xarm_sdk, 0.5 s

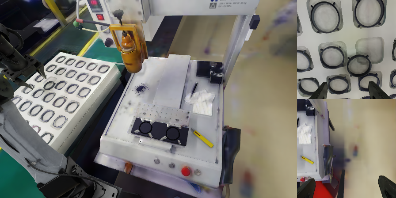R 274 -294 320, 48 0 -88, 2 -100 0, 92. L 264 585 168, 2 12 -99, 98 -21 0, 60. Camera 58 -17 522, 51 31 -80, 32 -93 -15
right.set_servo_cartesian([273.7, -293.8, 320.2, 179.8, -28.5, 1.0])
right.set_gripper_position(850)
left.set_servo_cartesian([263.8, 585.4, 168.2, -179.9, -7.0, 77.7])
left.set_gripper_position(555)

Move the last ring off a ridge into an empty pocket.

right.set_servo_cartesian([273.8, -293.8, 320.5, 179.8, -28.6, 1.0])
left.set_servo_cartesian([280.5, 590.4, 156.1, -179.5, -10.3, 82.6])
left.set_gripper_position(557)
